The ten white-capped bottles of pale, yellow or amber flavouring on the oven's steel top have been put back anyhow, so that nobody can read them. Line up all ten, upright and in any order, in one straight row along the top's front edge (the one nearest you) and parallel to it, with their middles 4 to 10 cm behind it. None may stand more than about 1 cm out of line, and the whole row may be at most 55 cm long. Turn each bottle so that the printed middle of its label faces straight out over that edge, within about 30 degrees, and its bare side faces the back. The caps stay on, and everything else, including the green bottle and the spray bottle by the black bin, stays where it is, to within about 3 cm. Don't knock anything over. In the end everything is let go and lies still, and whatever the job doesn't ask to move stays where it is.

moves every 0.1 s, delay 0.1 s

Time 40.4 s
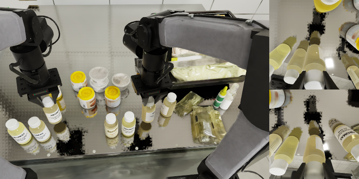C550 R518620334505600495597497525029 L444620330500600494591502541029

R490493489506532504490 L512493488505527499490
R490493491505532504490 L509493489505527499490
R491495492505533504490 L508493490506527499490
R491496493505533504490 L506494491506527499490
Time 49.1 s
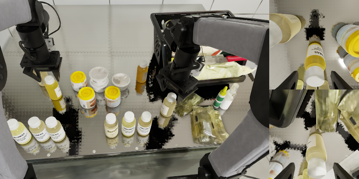C550 R538624345500600499565500424066 L435625358500600498600500509057

R501506496 L500503501
R500503499
hold
hold
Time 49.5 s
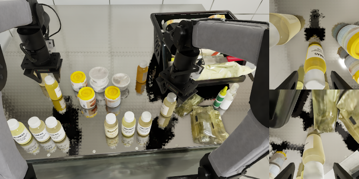C550 R539626344500600498565499424066 L435626359500600498600500509057

hold
hold
hold
R500500499500500499460 L500500499499500500461
R500500499500500499460 L500500499499500500461
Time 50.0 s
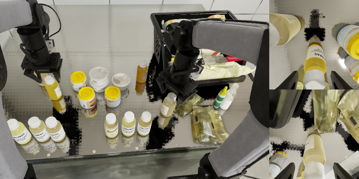C550 R538626344500600499565499424057 L435626359500600498600500509048

R500500499500500499471 L500500499499500500479
R500500499500500500489 L500500499499500501490
R501500499500500500490 L500500499499500501490
R501500499500500500490 L500500499499500501490
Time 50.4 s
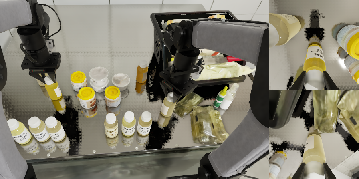C550 R539626344500600499565499424029 L435627359501600498600499509029

hold
R500497499500492500490 L500496499499508501490
R500494499500484500490 L499493498500515501490
R500492499500478500490 L499489498500522501490
R500491499500474500490 L499486498500527501490
R500489499500472500490 L500482497500530501490
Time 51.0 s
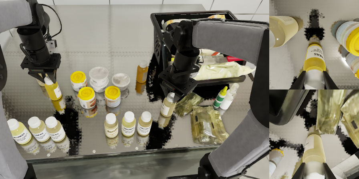C550 R538626344500600499574499433029 L435626358501600498600499499029

R500486499500471500490 L500477497501532501490
R500484499500471500490 L500475495502532501490
R500481499501471500490 L499473494503532500490
R499478499502471500490 L500472488505532500490
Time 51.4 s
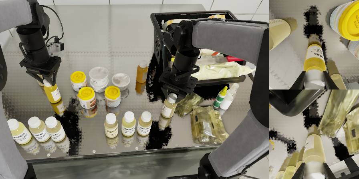C550 R539626343500600497589498454029 L435626356501600493596497473029

R498476498502470500490 L502470482505533500490
R496475497503470501490 L506469477506533500490
R495475495503470501490 L508469473506533500490
R495477493503470501490 L513472473506533500490
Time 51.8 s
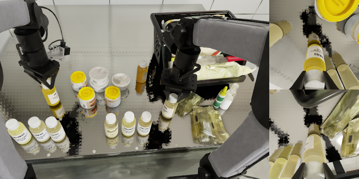C550 R538624342501600496598499479029 L436624351501600493585496447029

R494478492503470501490 L518475474506533500490
R493480490503470501490 L524477476505533500490
R492483488502470501490 L528478478505532500490
R491486486501470500490 L531480480506532500490
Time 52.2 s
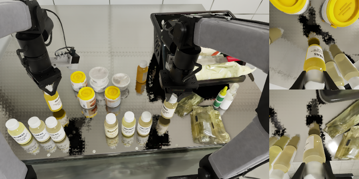C550 R537621339500600498600500507029 L442622344500600493566495425029

R491490483501470500490 L532481480505531500490
R492493482500471500490 L531483480505530500490
R493494482500471500490 L530484481506530500490
R493495484500471500490 L526486479506530499490
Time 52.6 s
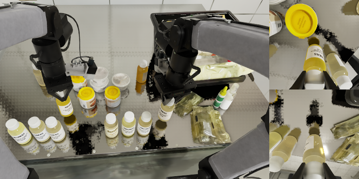C550 R533620335500600499594500535029 L453621338499600493541494409029

R493496485501471500490 L522486479506530499490
R494497487501471500490 L516487480507529499490
R494497489501471500490 L514488480507529498490
R495497492502471501490 L509489480507530498490
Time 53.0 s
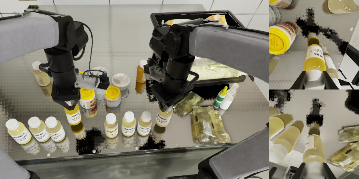C550 R531621331501600497581501559029 L460622330498600492515493401029

R495498493502471501490 L507490481507531498490
R496499495502471502490 L505492485507531498490
R495499498503471502490 L505494488507531497490
R496500499503470502490 L503497492507532497490
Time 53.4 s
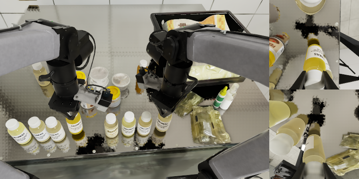C550 R531622328502600496562502578029 L463622323497600492489492401029

R495499501504471503490 L502498495507531497490
R496497502504478503490 L502495498507524497490
R496497503504479503490 L502494501507524497490
R496497503504478503490 L502495502508525497490
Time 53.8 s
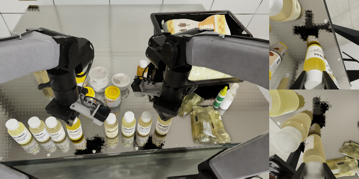C550 R531624326502600496542503591029 L463625320497600492466492406029

R496497503504480503490 L501495501507522497490
R496498502503482503490 L501495500507520498490
R496499502504484503490 L501497500506517498490
R496500502503486503490 L501498500506515498490
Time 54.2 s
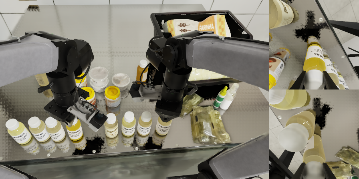C550 R531625326502600496526503596029 L462626320497600494450494413029

R496498502503490502490 L501498500505512498490
R495496503503493502490 L502498500504509498490
R495496503503496502490 L502497500504506499490
R495496503503497502490 L502497500504505499490
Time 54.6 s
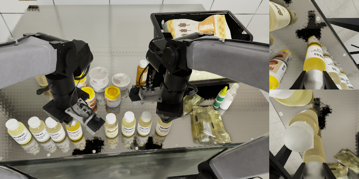C550 R531626326502600497518503598029 L462626320497600496444495417029

R495496503503498502490 L502497500504505499490
R496497503502498502490 L502497501503504498490
R497497502 L502497501502503498490
R498497501 L502497501
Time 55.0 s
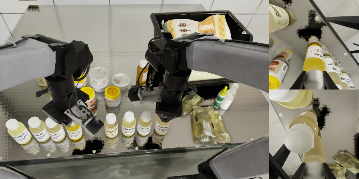C550 R530626326502600498516501599029 L462626319497600498441496419029

R499498501 L502497501
R499498500 L502497501
R499498500 L502497501
L502498501
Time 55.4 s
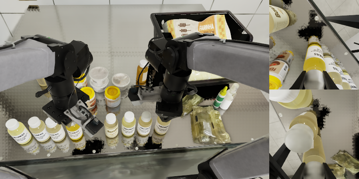C550 R530625326501600499515501599029 L462626320498600498440497420029

L501498500
L501498500
hold
hold
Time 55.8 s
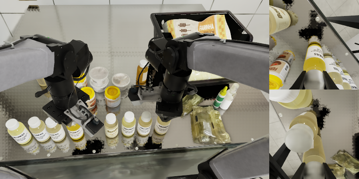C550 R530625326501600499515501599029 L463626320498600499440498420029

hold
R499500500500501501520 L500501500500499501520
R499502500500501501520 L500503500500499501520
R499502500500500501514 L500503500500499501514
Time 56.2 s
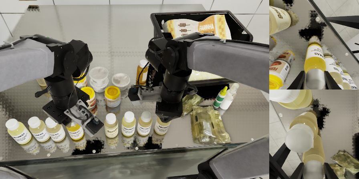C550 R530625326501600499515501599041 L463626320499600499440499420040

R500503500 L499504500
R500498501500497499500 L499498500499495501500
R500493501500493498500 L499493500499491501500
R500488501500489497500 L499487500499488501500
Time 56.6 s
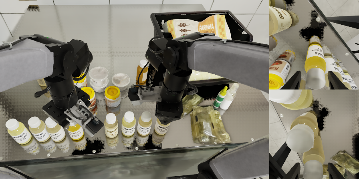C550 R530625327500600499514501599048 L463625320499600500441499420047

R502485499499487496500 L498482500499486501500
R504483499498486494500 L494478503498485501500
R506481500498486493500 L489477505497484502500
R505483508497487493500 L481481515496485502500
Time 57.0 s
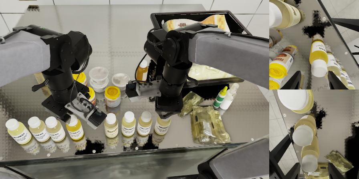C550 R528619328499600502503498600048 L463619322500600503449503414047

R504489515497488492500 L473488522495486502500
R504496517496489491500 L472497524494488502500
R504501523496490491500 L472502526493491502500
R503501528496490491500 L473502527493494502500
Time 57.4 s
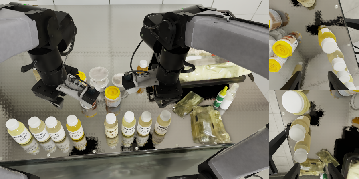C550 R525613334500600503491497600048 L456613330500600504463504407047

R502501535496491492500 L471501531494494502500
R505503525496493493500 L478504522494497501500
R505505525496493493500 L478506521494497501500
R505506526496493492500 L476507523494496501500
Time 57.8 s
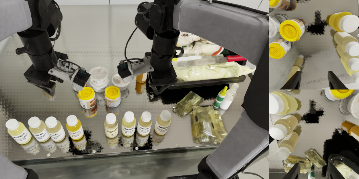C550 R523611344502600504483497598048 L449612340499600504470504405047

R502506534497492492500 L472506530494494501500
R505508526497494493500 L478507523494496501500
R506510524496494492500 L478509521493496501500
R505511527496493492500 L476510522493495500500
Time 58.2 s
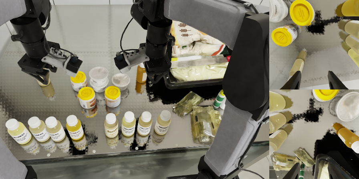C550 R520610354504600505476496597048 L442611350499600505475504403047

R502511535496493492500 L470512529493493500500
R505513525496494493500 L476513521493495500500
R506514524495494492500 L478515520493495500500
R506514525495493492500 L477515520493495500500
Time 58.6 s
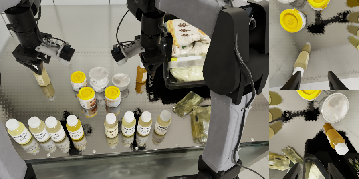C550 R517611365505600507469495595048 L434610359499600505482504402047

R504515531496493492500 L473515525493494500500
R507517524495495492500 L475518520493494500500
R509519517494495492500 L480520513492495499500
R509519514494495492500 L485520509492496499500
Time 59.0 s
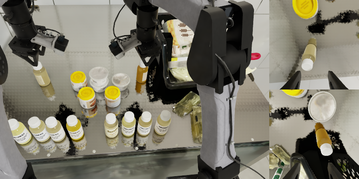C550 R515611375506599508463494593048 L428611368498600505487505401047

R509519512495496493500 L486520508492496499500
R510519510495497493500 L487520507492496499500
R511519508495498493500 L488521504492496499500
R511518508495498493500 L489520502492496499500
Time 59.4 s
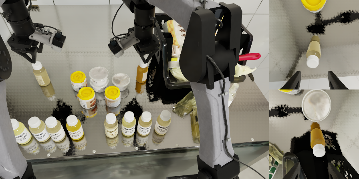C550 R514612379506599509459495591048 L424612373498600505490505401047

R510519507495498493500 L490520501492496499500
R510519506494499493500 L490520502493496499500
R510519505494499493500 L490521502493496499500
R511519504494499493500 L491521501493496499500
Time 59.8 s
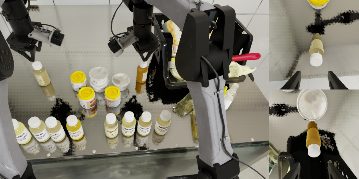C550 R513613382507599509457494590048 L423612375498600505491505401047

R512519501494500493500 L492520499493497499500
R513517499495500494500 L494519497493497499500
R513517499495501494500 L495519496492497499500
R513517499495501494500 L495518496493497499500
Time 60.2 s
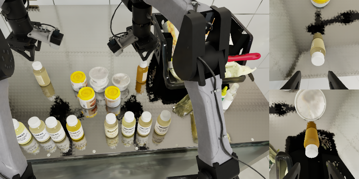C550 R513613383507599509455495589048 L422613376498600505492504400047

R512517498495501494500 L495519496493497499500
R511516498495501495500 L496517495493497499500
R507512497496500496500 L497512496495498500500
R504507497497500497500 L499505498
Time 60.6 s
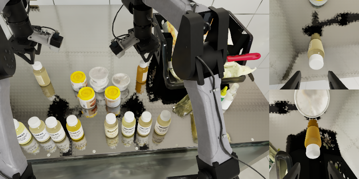C550 R515616384511599507456498590048 L421617375499600499494499400047

R502504497
R501503497 L499497500
R499501498 L499498501
hold
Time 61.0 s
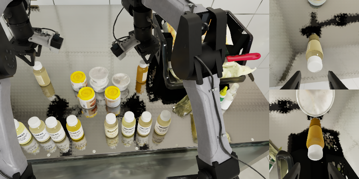C550 R516617383513599505456501590048 L421618375500600498494498400047

hold
hold
hold
R499507500500500501518 L500507499500500501518
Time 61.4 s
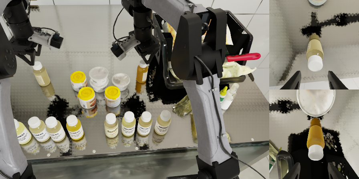C550 R516617383513599505456501590048 L421617375500600498494498400047

R500512501500500501518 L501512499500500500518
R499512503501500501510 L501515499500500500510
R496507510504500503500 L500514501
R495505512506500503500 L500511504503500501500
